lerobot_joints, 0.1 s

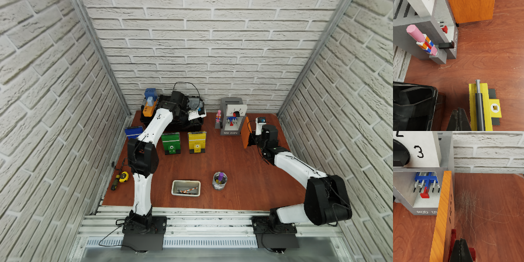R joints 9 82 48 5 7 3, 428 -259 183, 87 1 -49, 2 -100 0, 0. L joints -17 122 119 -56 36 64, 467 60 222, 23 -69 -69, -97 -8 -25, 0. Camera -117 68 885, 62 0 -78, 0 -100 1
{"right_j1.pos": 9.0, "right_j2.pos": 81.7, "right_j3.pos": 47.8, "right_j4.pos": 4.8, "right_j5.pos": 7.1, "right_j6.pos": 3.3, "right_grip.pos": 0, "left_j1.pos": -16.5, "left_j2.pos": 121.7, "left_j3.pos": 119.0, "left_j4.pos": -55.8, "left_j5.pos": 36.1, "left_j6.pos": 64.3, "left_grip.pos": 0}

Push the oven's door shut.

{"right_j1.pos": 8.9, "right_j2.pos": 81.6, "right_j3.pos": 48.8, "right_j4.pos": 3.2, "right_j5.pos": 6.9, "right_j6.pos": 3.4, "right_grip.pos": 0, "left_j1.pos": -16.5, "left_j2.pos": 121.7, "left_j3.pos": 119.0, "left_j4.pos": -55.8, "left_j5.pos": 36.1, "left_j6.pos": 64.3, "left_grip.pos": 0}
